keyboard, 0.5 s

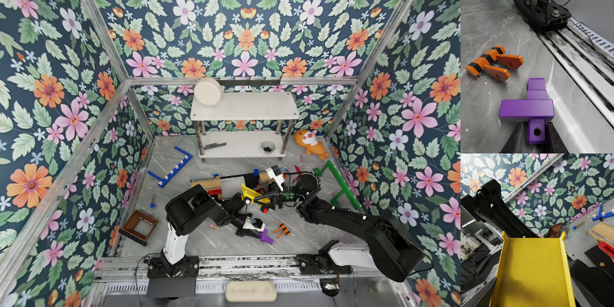R 98 653 323, -100 -2 -6, -6 60 80, 68. L 128 889 250, 79 49 -37, -42 0 -91, 25. Camera 908, 0 78 63, 100 0 0

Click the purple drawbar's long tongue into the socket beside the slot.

R> d2 f1 w1 k2 x16 L> r13 w1 i1 x24
